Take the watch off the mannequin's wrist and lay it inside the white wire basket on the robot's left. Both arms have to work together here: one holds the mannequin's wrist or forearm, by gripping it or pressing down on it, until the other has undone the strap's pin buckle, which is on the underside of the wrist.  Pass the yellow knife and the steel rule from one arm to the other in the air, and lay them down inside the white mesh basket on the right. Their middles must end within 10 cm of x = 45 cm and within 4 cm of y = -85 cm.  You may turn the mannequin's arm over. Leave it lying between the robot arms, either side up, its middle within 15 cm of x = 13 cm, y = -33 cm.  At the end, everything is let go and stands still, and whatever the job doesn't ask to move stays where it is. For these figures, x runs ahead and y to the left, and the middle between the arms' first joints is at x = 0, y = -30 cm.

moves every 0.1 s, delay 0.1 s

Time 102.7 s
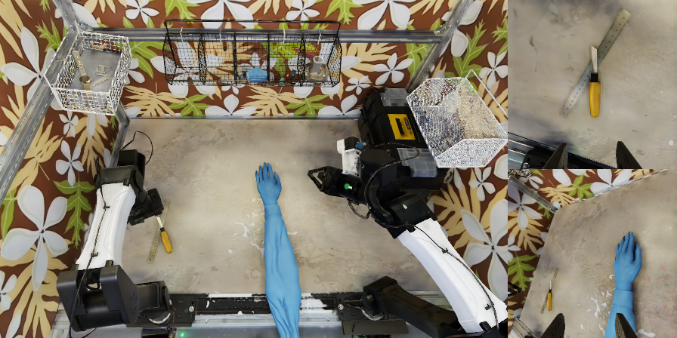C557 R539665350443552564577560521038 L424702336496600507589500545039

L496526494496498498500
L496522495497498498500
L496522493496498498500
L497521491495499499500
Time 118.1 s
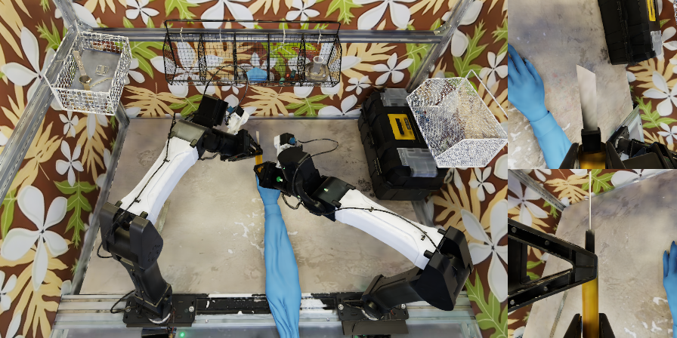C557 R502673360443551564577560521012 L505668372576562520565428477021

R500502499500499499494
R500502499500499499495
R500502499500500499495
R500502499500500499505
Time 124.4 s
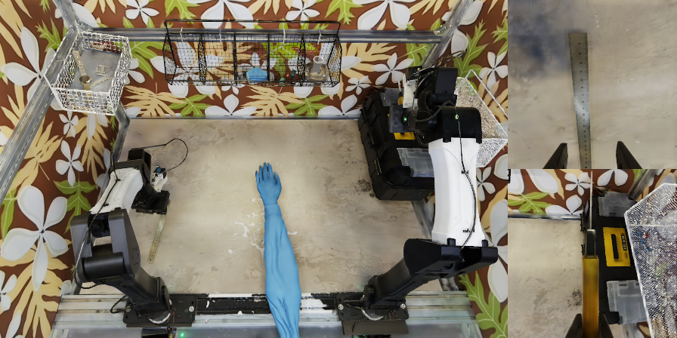C557 R598643381522569569597479490010 L425720349504600501599496490039

R546497502495504488500 L493508494495500503500
R537499500495503490500 L495508492494500502500
R535501499495503491500 L496508490493500502500
R536502498494503491500 L496508489493500502500
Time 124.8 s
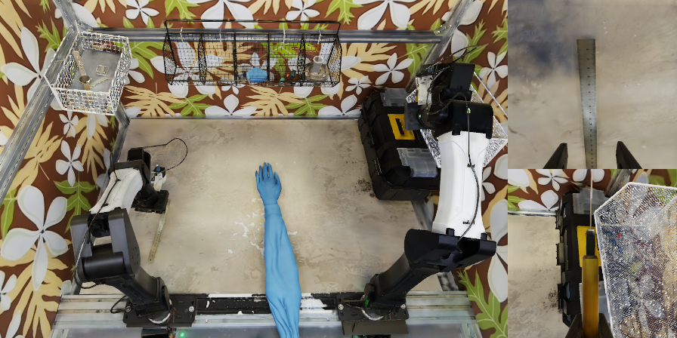C557 R610642382531568566594470487010 L423720350502600503599498489039

R542501499494503491500 L497507490494500501500
R536501499495503492500 L498504492495500501500
R530503499495502493500 L499502494496499500500
R524502498496501493500 L500501496
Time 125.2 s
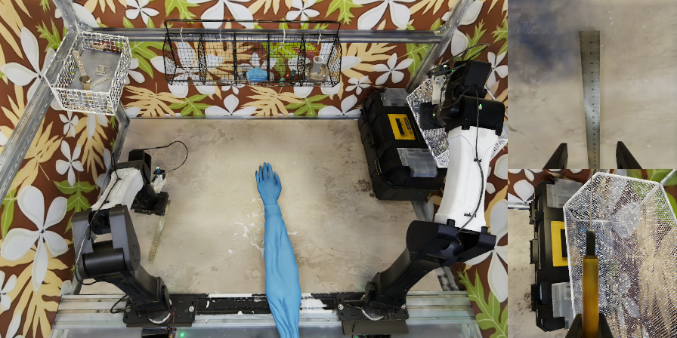C557 R622643383538569562591463485010 L422722348500600499599499489039

R523500499497502494500 L500499498
R523498500497502494500
R519498501498502495500 L500498501
R516498501498502496500 L500498502
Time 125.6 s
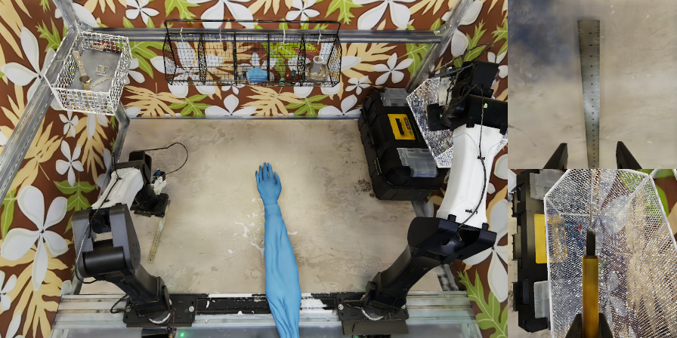C557 R628644383542569559589458485010 L422722347501600496599499489039

R514499499498502496500 L500498502
R513498499499502496500 L500498502
R513499498498501497500 L500498503
R513499499499501497500 L500498502
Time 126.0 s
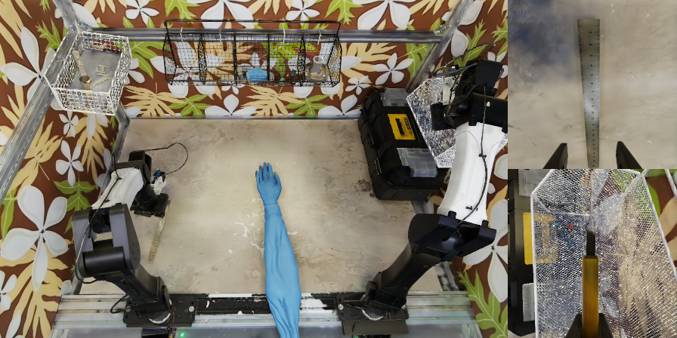C557 R631644383545568558588456484010 L422722347501600496599499489039

R511499500499501497500 L500498502
R507499500 L500499502
R505499501 L500499502
R504499501
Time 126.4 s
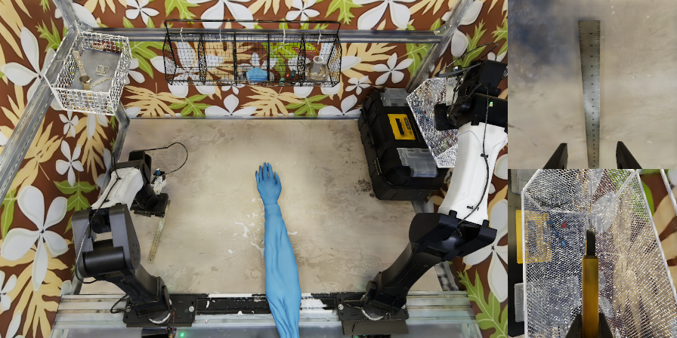C557 R633644383546568557587454484010 L422722347501600496599499489039

R504499501
R504499501
R504498500
R503498499
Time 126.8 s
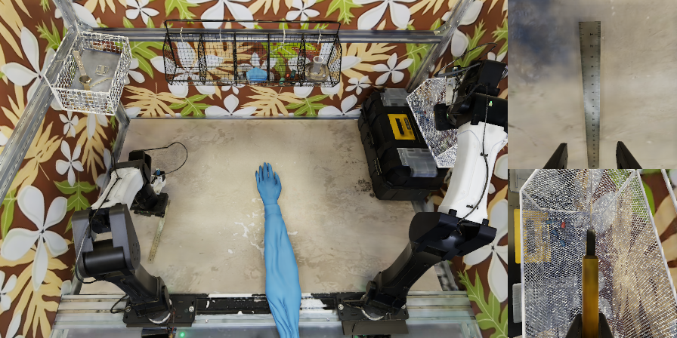C557 R634644383547568556587453485010 L422722347501600497599499489039

R502497499
R501498500
hold
hold
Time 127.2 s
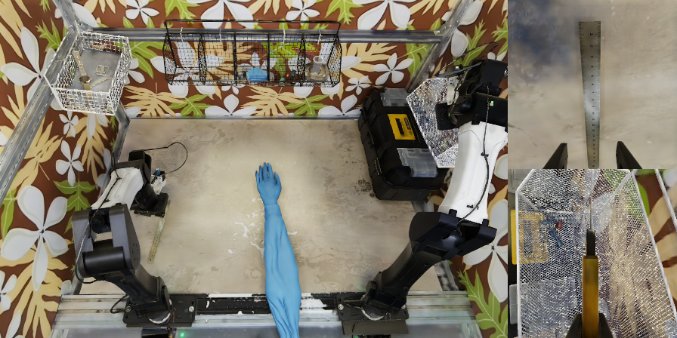C557 R634643383547567557587453484010 L422722347501600497599499489039

R499502500
R499502500
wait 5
R504512500496500501500 L500514503
R508522501493500501500 L500529505
R510528501492500501500 L501538504500499500500
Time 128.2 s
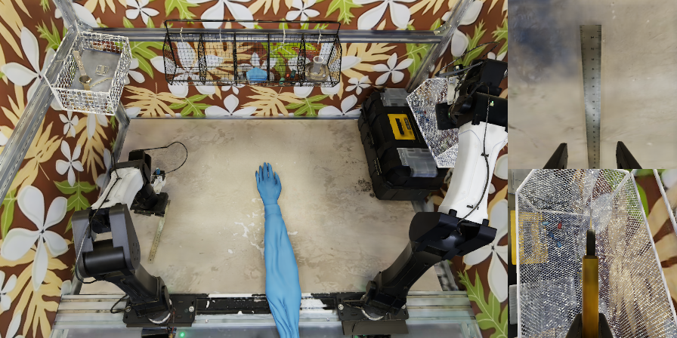C557 R635644383548568556587452484010 L422723348500600498599500489039

R514537501489500501500 L501539499
R516539502488500500500 L501532499
R512527502492500499500 L501520501
R511526501492500499500 L502518499
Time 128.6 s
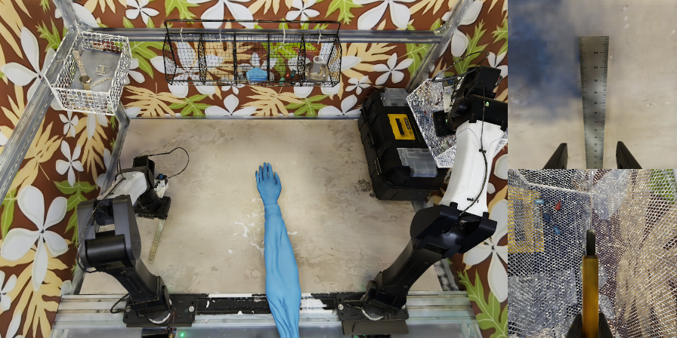C557 R638654383547574548587452489010 L422732349501600498600499490039

R510523500493499499500 L502519496
R511521500493499499500 L502520494
R511522499493500500500 L502517492497500500500
R508520498493500500500 L502512493
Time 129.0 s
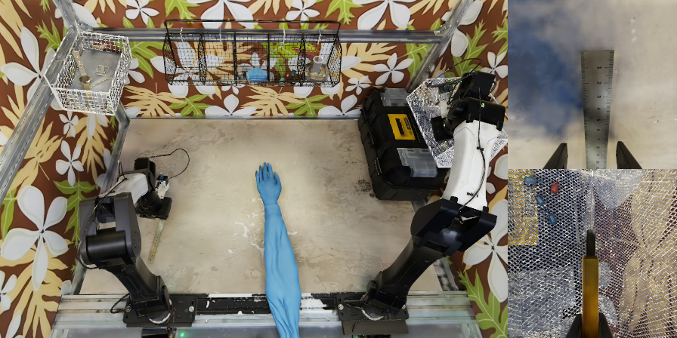C557 R641660383547576544587451492010 L422734351500600500600500491039

R506518497494500500500 L502509493
R504513497495500500500 L502508492497501500500
R504512498496500500500 L503508491496501500500
R504512498496500500500 L503508491496501499500
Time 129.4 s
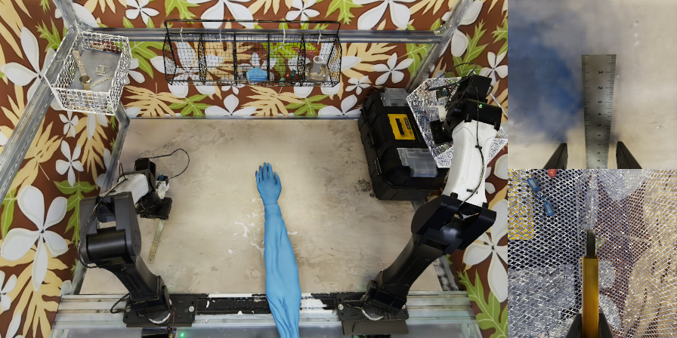C557 R643664383547578540587451494010 L422736351500600501600500491039

R504513497495500500500 L502507492497501500500
R505514496495500500500 L501506494
R505514497495500500500 L502505495
R504512497496500500500 L501505494
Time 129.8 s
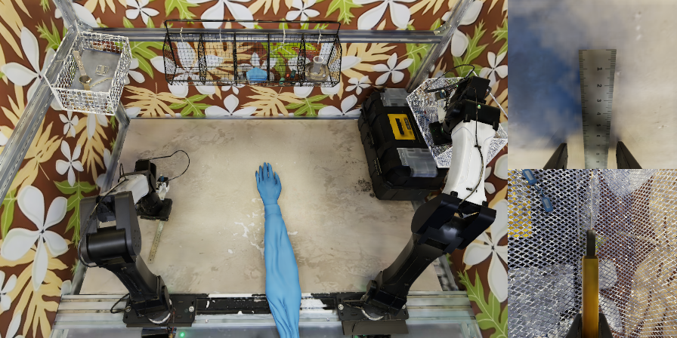C557 R643667383548579538587450496010 L422736350500600500600500491039

R502508498497500500500 L501505494
R501507497497500501514 L501505494497500500495
R501507497497500501514 L501505494497500500495
R500507497497499501509 L501505494498500500490
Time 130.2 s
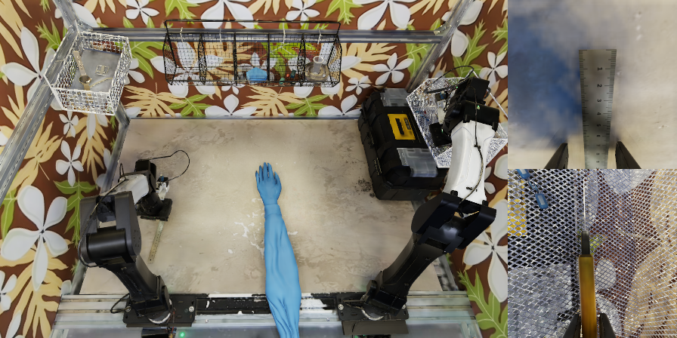C557 R645667383549578537586449495018 L422736350500600500600500491036

R497509496496499503500 L501505495498500500490
R497509496496499503500 L501505494498500500490
R497509496496499503500 L501505495498500500490
R497509496496499503500 L501505494497500500490
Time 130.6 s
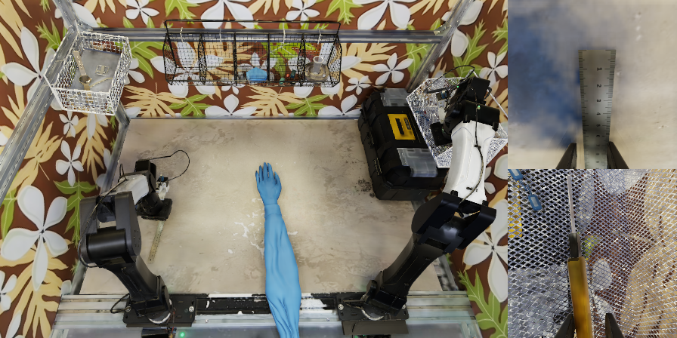C557 R645667383550578538585448495023 L422736350500600500600500491023

R497509496496499503500 L501505494497500500490
R497509496497499503500 L501505494497500500491
R498508497497500502500 L501505494497500500495
R498508497497500502500 L501505494497500500495
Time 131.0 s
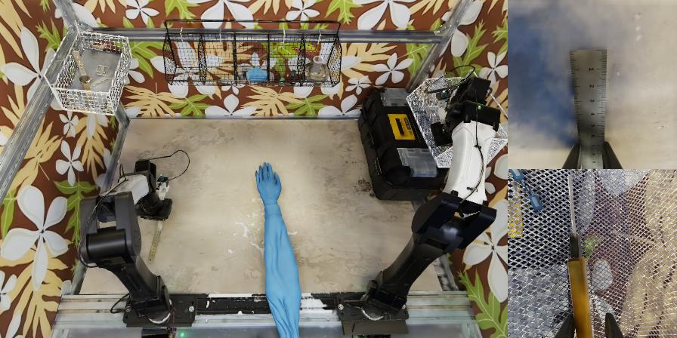C557 R645667383550578538585448495023 L422736350500600500600500491018

R498507497497500502500 L501505494497500500495
R498508497497500502500 L501505494497500500505
R498507497497500502500 L501505494
R498507497497500502500 L501505494
R498507497497500501500 L501505494
R498507497497500501500 L501505494
R498507497497500501500 L501505494
R498507497497500501500 L501505494
R498507497497500501500 L501504494
R498507497497500501500 L501505494
R498507497497500501500 L501505494
R498507497497500501500 L501505494
R498507497497500501500 L501505494
R494494497502500501500 L501495494
R489482498507500501500 L501486494
R477468497513500501500 L501465495
R466453495518500501500 L502445496
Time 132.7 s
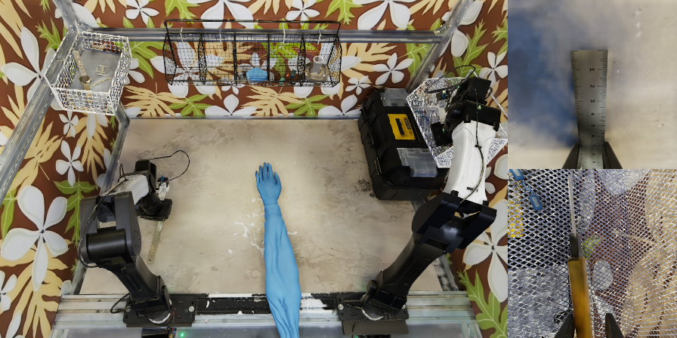C557 R645667383549579538586449495023 L422736349501600498600499491018

R453439494522500501500 L514431504502501496500
R445426497527500499500 L527427506505501492500
R463429501527501496500 L527449500502501492500
R468434500527502498500 L533464497500500489500
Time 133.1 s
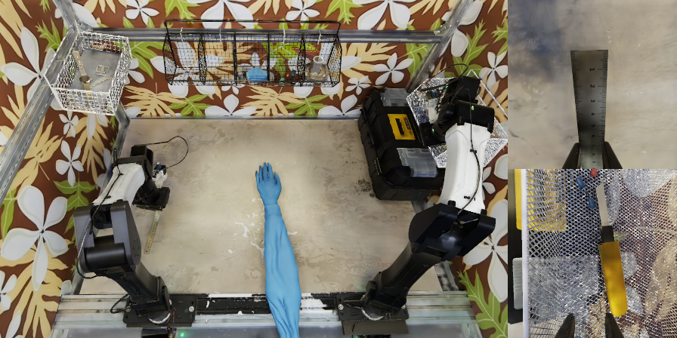C557 R630662380542580543589455495023 L424719353502600501599498490018

R470442499525502501500 L536471497500500487500
R464446500524502503500 L543468503502500486500
R471448502522501501500 L534471506504500488500
R470449500522500504500 L535469507505500488500
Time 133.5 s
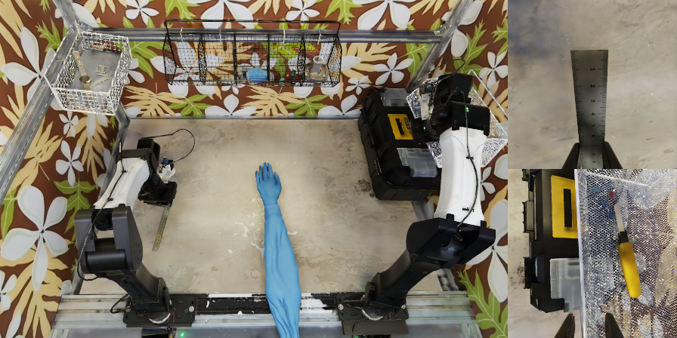C557 R621657379539578549591459493023 L432714352510600499599490489018

R468451498522500507500 L536468507505499487500
R461449498523499510500 L543463509506500485500
R454449498524497511500 L547461511507500484500
R454450497524497513500 L547460510507500483500
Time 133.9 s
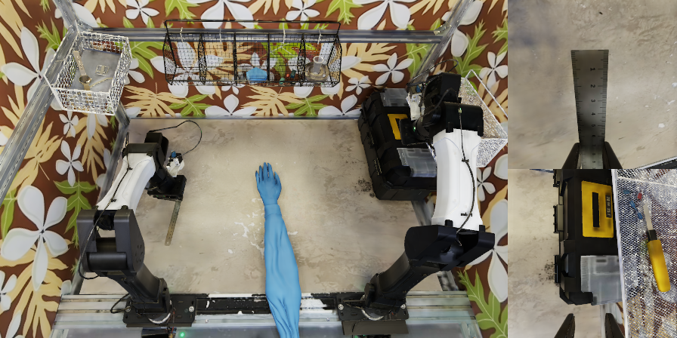C557 R609656377528581551595470495023 L444707356520598503597480488018

R455453497523497513500 L547461509506500483500
R455458497521497514500 L547460509506500483500
R453463497520497514500 L547460510506500482500
R452465497520498515500 L547461510506500482500
